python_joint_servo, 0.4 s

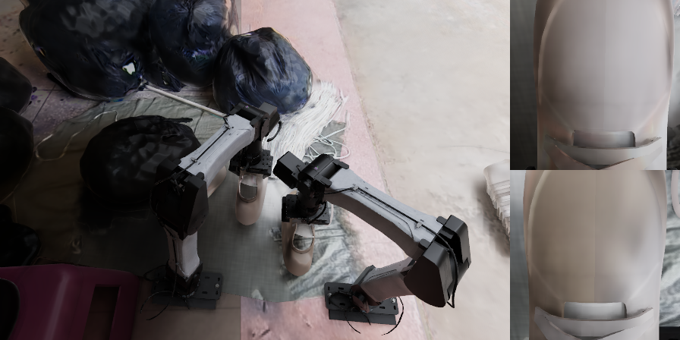R joints 48 86 73 -78 0 47, 170 -64 146, -1 -1 -100, 1 -100 1, 74. L joints -28 106 98 -82 0 -24, 306 87 149, 0 0 -100, -7 -100 0, 75. Camera -110 49 844, 53 3 -85, 8 -100 1
right.servo_j([0.831, 1.500, 1.280, -1.361, -0.001, 0.818])
right.gripper.move(0.074)
left.servo_j([-0.487, 1.854, 1.707, -1.424, 0.007, -0.422])
left.gripper.move(0.075)

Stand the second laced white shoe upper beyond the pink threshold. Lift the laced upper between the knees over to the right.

right.servo_j([0.796, 1.450, 1.327, -1.462, 0.005, 0.883])
right.gripper.move(0.050)
left.servo_j([-0.490, 1.841, 1.727, -1.470, 0.007, -0.435])
left.gripper.move(0.050)
